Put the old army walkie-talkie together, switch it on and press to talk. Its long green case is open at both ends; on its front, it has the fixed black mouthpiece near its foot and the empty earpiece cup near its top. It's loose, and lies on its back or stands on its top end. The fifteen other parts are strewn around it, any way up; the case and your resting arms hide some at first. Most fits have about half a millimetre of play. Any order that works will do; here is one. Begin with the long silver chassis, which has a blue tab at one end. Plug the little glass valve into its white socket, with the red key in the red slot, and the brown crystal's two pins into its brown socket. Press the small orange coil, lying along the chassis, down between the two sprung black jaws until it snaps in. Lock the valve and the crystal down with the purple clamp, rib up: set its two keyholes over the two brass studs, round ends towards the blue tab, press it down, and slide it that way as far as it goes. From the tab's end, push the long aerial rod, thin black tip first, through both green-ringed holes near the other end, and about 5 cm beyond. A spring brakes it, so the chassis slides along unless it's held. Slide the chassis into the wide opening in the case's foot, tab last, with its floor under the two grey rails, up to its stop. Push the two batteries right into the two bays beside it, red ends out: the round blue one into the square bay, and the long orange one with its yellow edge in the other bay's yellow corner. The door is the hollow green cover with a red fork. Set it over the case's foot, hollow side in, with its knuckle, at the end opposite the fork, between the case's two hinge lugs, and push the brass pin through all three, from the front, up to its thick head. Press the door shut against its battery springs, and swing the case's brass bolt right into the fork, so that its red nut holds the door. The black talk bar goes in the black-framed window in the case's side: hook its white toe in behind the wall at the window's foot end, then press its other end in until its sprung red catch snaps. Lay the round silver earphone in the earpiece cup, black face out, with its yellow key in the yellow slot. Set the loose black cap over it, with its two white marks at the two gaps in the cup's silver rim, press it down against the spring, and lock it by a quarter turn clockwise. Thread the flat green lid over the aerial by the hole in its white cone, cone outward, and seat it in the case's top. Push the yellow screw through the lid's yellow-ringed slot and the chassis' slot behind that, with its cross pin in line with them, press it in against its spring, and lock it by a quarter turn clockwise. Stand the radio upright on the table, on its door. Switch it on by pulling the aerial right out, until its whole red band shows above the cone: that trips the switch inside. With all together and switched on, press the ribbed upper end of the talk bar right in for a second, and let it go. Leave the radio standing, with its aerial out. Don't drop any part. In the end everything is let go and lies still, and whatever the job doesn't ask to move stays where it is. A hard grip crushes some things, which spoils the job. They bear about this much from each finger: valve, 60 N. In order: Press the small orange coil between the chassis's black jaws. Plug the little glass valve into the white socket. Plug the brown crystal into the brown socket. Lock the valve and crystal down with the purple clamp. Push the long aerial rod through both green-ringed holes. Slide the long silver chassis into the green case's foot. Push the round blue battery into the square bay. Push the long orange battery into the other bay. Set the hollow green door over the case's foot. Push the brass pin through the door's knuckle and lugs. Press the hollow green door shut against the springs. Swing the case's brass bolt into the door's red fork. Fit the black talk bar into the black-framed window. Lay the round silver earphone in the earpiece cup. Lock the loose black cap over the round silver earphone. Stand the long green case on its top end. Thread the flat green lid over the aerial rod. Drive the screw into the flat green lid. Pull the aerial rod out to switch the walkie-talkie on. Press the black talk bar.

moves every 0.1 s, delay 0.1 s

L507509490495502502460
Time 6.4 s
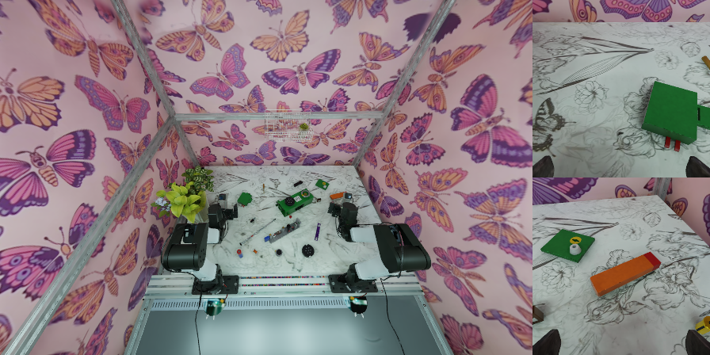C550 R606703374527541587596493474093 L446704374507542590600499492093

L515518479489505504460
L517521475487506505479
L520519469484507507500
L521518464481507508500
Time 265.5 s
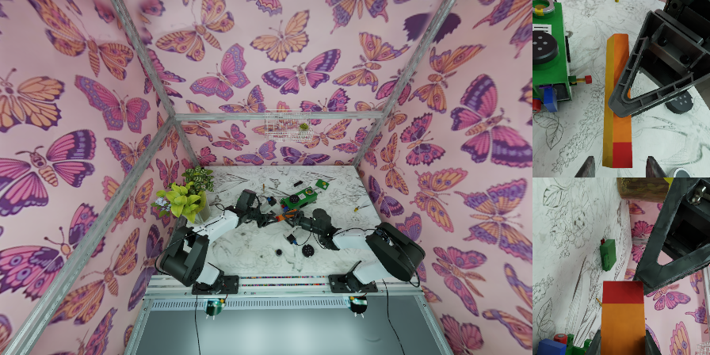C550 R520689348414527544475404511029 L512688345583554512526481405037

L506511503
L504509502
L503508501
L503508501
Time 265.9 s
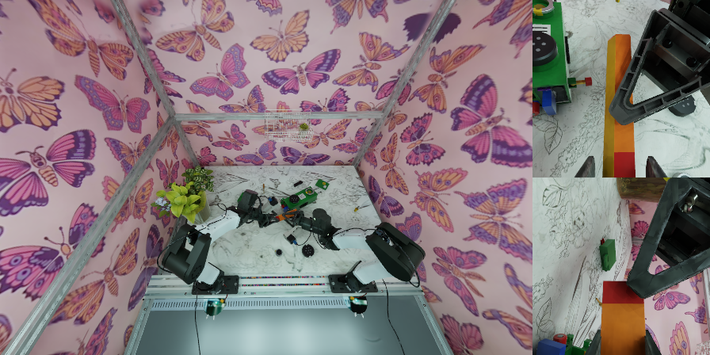C550 R520689348414527544475404511029 L513689346583554513526482405037

L503509500
L502509500
L502508500
L501504500
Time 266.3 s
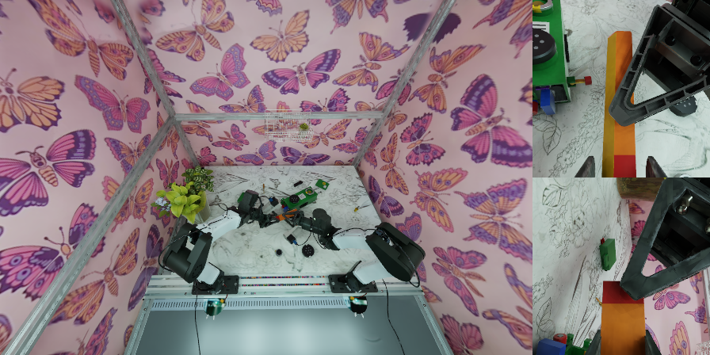C550 R520689348415527544475404511029 L513691346583555512527481405037

L500502501
L500500500
hold
hold
L499500501499500500463
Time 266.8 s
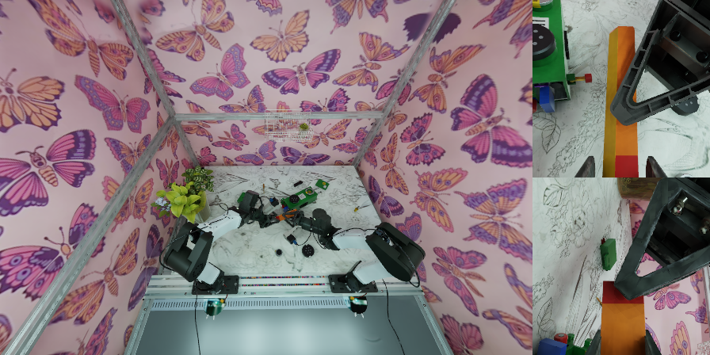C550 R520689348415527544475404511029 L513691346582555512527481406037

L499500501499500500463
L499499501499500499480
L499499501499500499480
L500499500499500499480
hold
R500499500500500500514
R499499499500500500512
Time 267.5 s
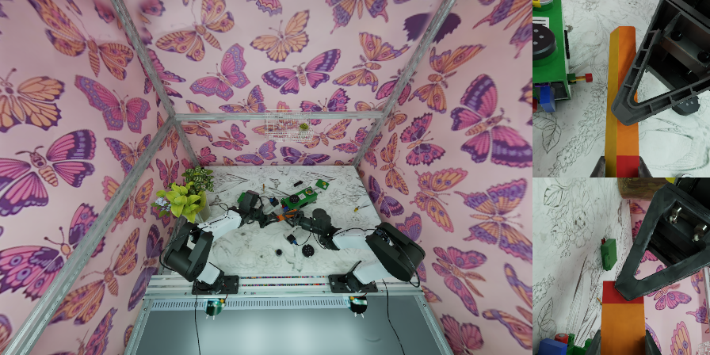C550 R520689348415527544475404511029 L513691346582555512527481406021

R499499499500500500511
R500502499 L500498500
R506501496 L500498500
R511500494 L500498500
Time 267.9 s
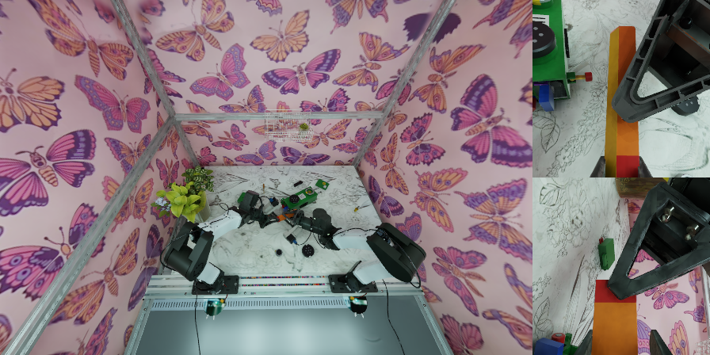C550 R520688348415527545475404510040 L514691346582555512527480406021

R515499492
R512502492
R511503492 L498502502
R509504492 L497502501
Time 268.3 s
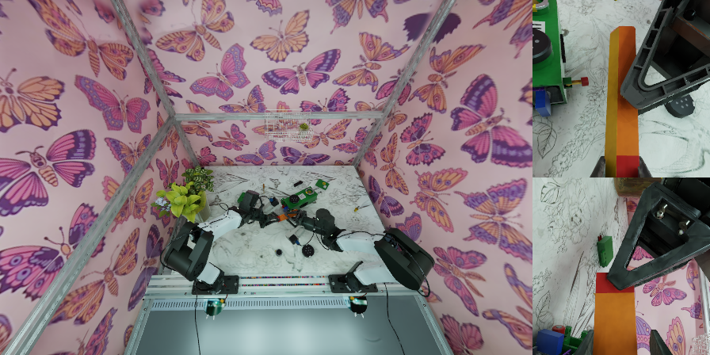C550 R523686347415526545476404510040 L514690346584553511525479405021

R511504491 L498502502
R510504491 L498502501
R510504491 L498502501
R509504491 L499501501
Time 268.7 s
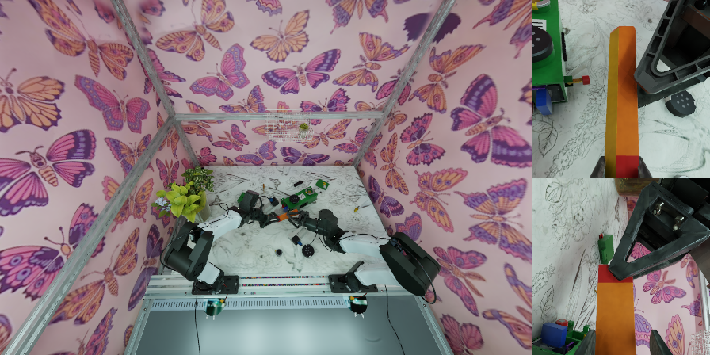C550 R526686346415527546475404511040 L514691346583554511526479406021

R506504492
R504505493
R503512494497498499500 L502497500
R503514494497499498500 L502496500
